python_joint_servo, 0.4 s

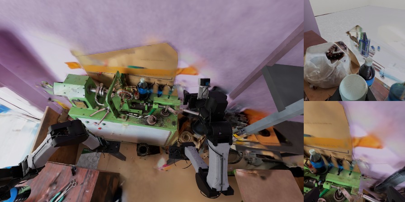R joints 9 49 87 -59 -2 -1, 230 -241 515, 92 16 -36, 18 -98 0, 93. L joints 129 88 56 17 0 0, -304 661 329, -60 76 -25, 78 62 0, 27. Camera -149 -46 1033, 51 2 -86, 8 -100 2
right.servo_j([0.151, 0.862, 1.524, -1.030, -0.027, -0.015])
right.gripper.move(0.093)
left.servo_j([2.245, 1.539, 0.984, 0.295, 0.003, -0.008])
left.gripper.move(0.027)

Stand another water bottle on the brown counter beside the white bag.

left.servo_j([2.244, 1.764, 1.028, 0.486, 0.002, -0.004])
left.gripper.move(0.000)
